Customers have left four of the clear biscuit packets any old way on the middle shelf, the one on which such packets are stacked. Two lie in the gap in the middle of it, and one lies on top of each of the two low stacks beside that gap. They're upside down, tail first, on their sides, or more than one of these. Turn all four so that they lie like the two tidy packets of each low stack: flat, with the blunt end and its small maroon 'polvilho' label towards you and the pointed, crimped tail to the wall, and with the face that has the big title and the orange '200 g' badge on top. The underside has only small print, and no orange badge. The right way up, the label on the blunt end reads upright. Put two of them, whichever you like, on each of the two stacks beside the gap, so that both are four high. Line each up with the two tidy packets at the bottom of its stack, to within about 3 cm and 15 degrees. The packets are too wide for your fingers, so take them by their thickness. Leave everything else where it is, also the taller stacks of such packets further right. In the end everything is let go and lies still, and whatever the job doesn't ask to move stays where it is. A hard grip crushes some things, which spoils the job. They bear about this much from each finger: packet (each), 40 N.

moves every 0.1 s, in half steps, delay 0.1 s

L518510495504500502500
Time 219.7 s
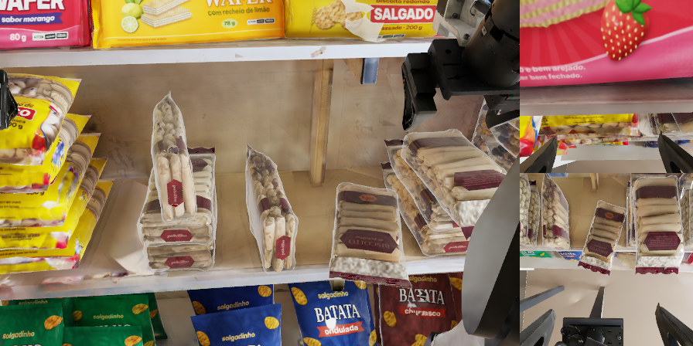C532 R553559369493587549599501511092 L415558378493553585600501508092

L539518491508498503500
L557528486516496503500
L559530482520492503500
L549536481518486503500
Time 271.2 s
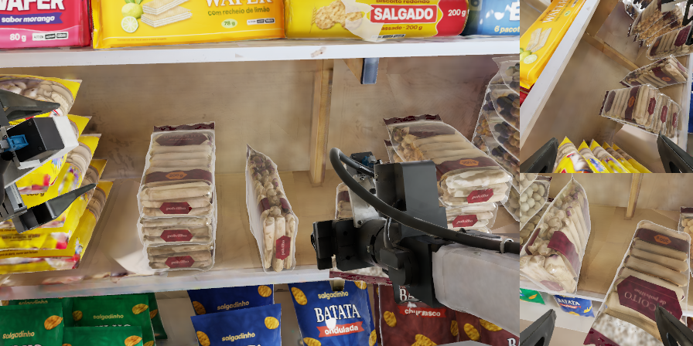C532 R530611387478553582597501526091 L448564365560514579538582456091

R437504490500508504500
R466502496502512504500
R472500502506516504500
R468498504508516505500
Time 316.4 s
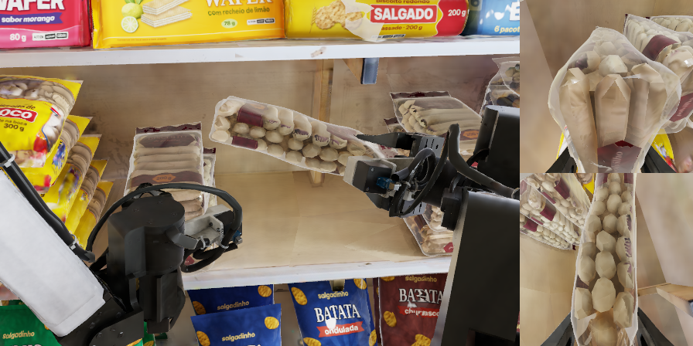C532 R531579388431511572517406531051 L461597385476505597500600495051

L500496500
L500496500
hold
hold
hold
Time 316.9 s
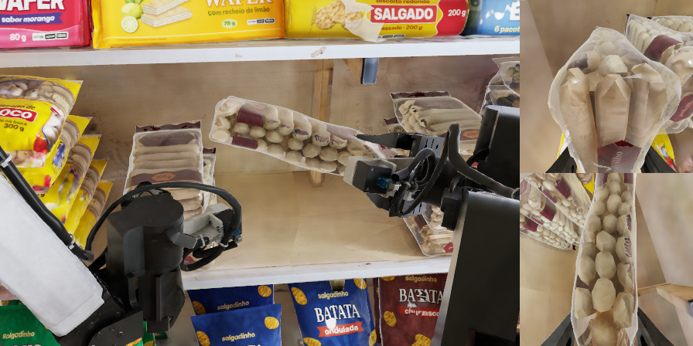C532 R531579388431511572517406531051 L461596385476504597501600496051

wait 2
L506512506498506500500
L509524511496512498500
L509536511496512500500
L507550509494510504500
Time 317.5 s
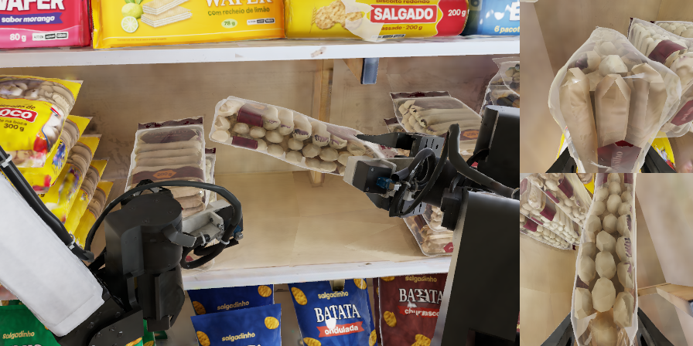C532 R531579388431511572517406531051 L462596386478503597504600498051

L500548504491506507500
L494542500489504509500
L490532497491502507540
L488530497491502507540
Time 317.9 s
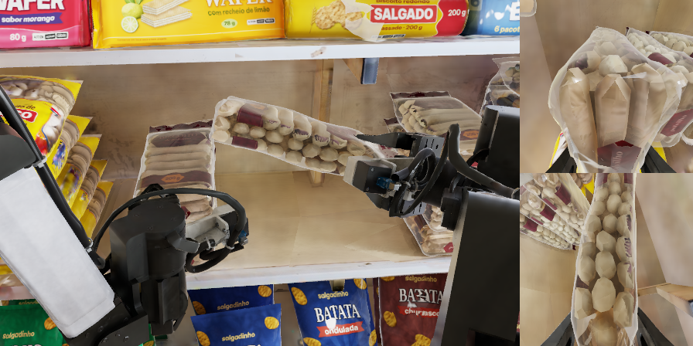C532 R531579388431511572517406531051 L464598387481503598506600498060

L488530497491502509522
L488532497491502509500
L490530495491502509500
L494524496493502510500
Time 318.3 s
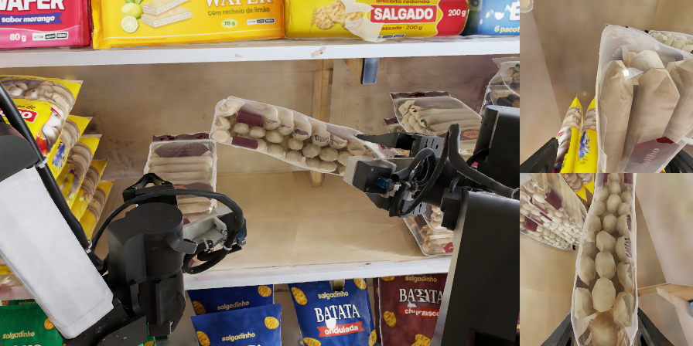C532 R531579388431511572517406531050 L463599387481504598505600497090

L499518492492502503500
L503516486492504499500
L507506480493506491500
L514492477495508484500
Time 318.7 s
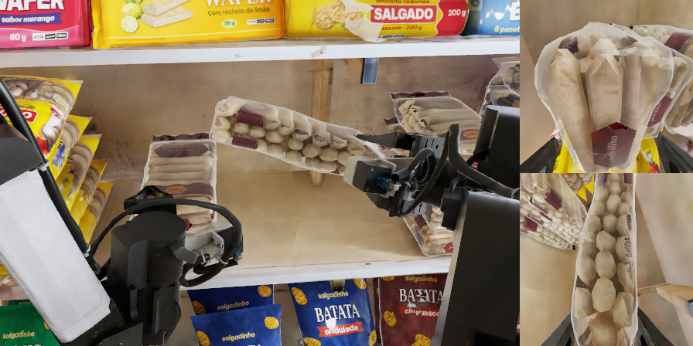C532 R531579388431511572517406531050 L462604386481510598500600490090

L518488473495508480500
L522486471495508478500
L522486471495508478500
L524482474498508476500
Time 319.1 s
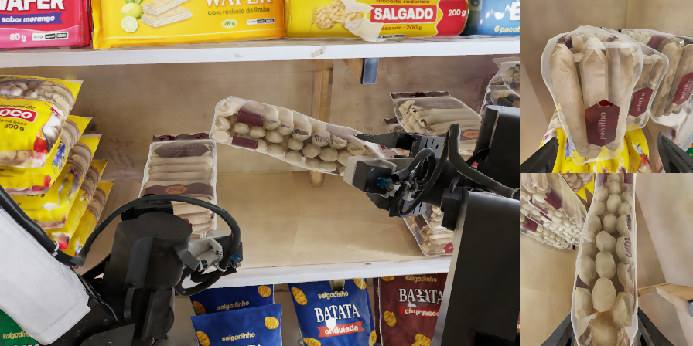C532 R531579388431511572517406531050 L462606382485517597503598483090

L526478476498508474500
L528478476496508474500
L532474476496510472500
L536468476498510468500
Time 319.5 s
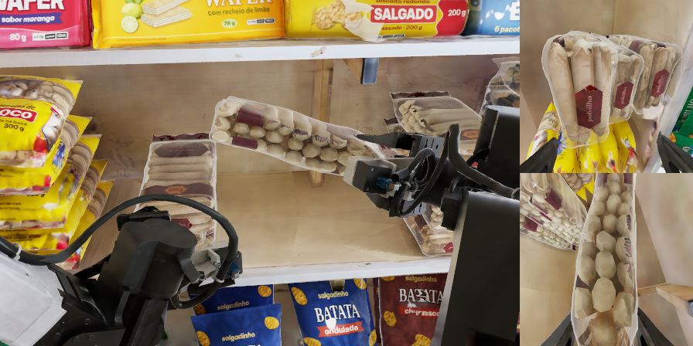C532 R531579388431511572517406531050 L464607376490525596506597475090

L531466486505494426494
L526468496510478386494
L522470501512464356487
L518472501510460342488
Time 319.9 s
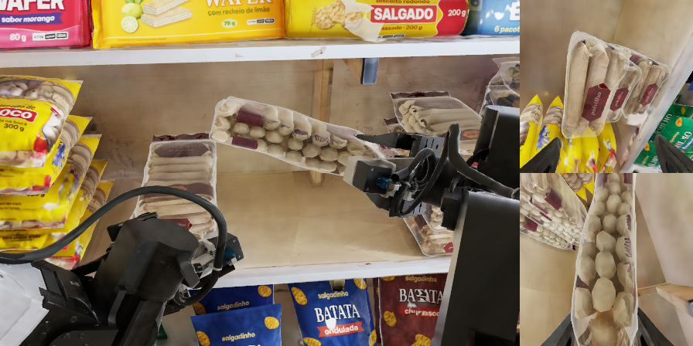C532 R531579388431511572517406531050 L466607374494528596538589476083

L518472501511458334493
L518472501513456333500
L515474517510466372500
L512474531508478414500
